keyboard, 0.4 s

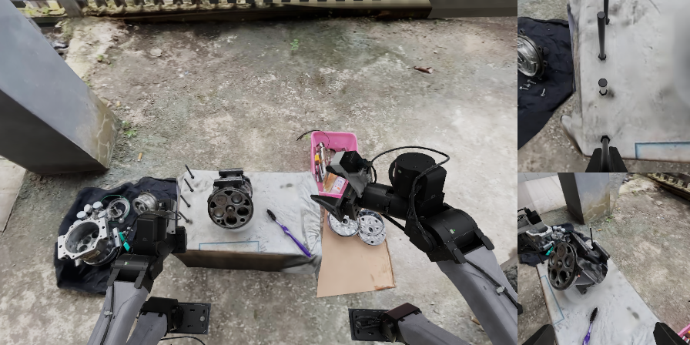R 138 529 238, -77 43 47, 52 1 85, 79. L -258 760 188, 0 85 53, 100 -1 1, 7. Camera 1106, -2 89 45, 100 2 0

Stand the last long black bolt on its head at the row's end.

R> f2 w1 L> f9 s1 x7
